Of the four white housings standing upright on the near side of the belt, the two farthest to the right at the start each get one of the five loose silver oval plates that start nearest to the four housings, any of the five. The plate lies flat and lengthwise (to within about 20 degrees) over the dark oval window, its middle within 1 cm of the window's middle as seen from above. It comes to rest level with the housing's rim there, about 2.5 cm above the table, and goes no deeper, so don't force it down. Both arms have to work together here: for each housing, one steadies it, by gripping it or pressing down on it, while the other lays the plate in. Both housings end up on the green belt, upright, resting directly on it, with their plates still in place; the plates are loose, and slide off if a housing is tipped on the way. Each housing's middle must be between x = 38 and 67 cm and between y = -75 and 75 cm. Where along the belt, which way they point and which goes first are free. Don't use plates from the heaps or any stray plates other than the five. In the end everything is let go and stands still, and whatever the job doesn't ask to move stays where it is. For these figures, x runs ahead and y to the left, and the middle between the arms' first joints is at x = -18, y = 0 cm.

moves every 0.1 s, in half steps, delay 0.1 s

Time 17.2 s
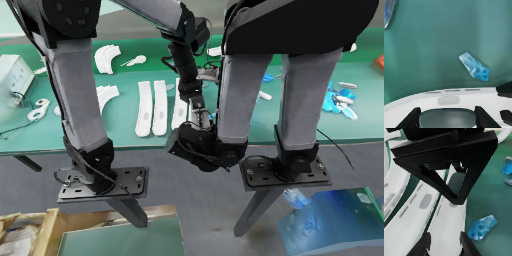C550 R500609351485533593599498516037 L504605368525597496491498400062

L494522498
L494522496
L494518496
L496510500
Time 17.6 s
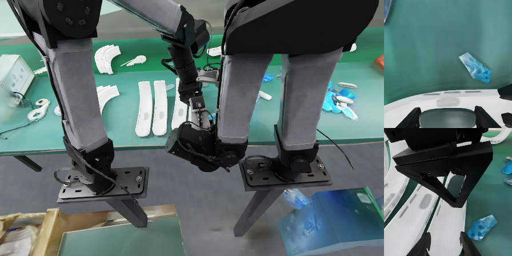C550 R500609351485533593599498516037 L504606368525597496492498400062

L500504502
hold
hold
hold
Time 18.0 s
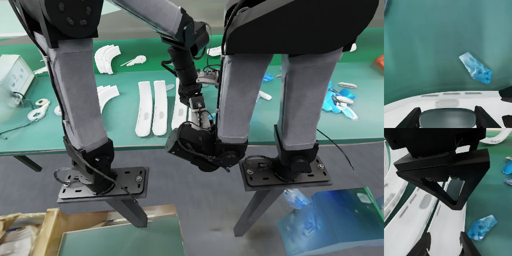C550 R500609351485533593599498516037 L504607368525597496494497400062

L498502502500500502519
L498502502500500502519
L498500500500500502515
L499500510
